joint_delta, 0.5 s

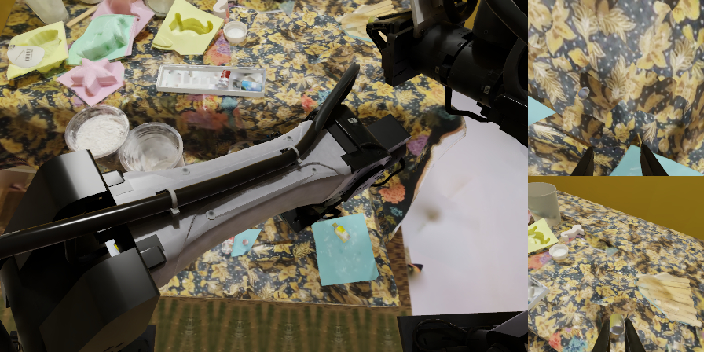R joints 22 82 62 -5 -1 -6, 418 -133 250, 83 37 -41, 44 -89 9, 11. L joints -59 125 101 -68 -6 -92, 226 -34 47, 8 8 -99, 55 -84 -2, 36. Camera 71 40 562, 39 -3 -92, -3 -100 2

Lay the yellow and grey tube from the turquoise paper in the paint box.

R500500500500500500495 L399632717374346372501
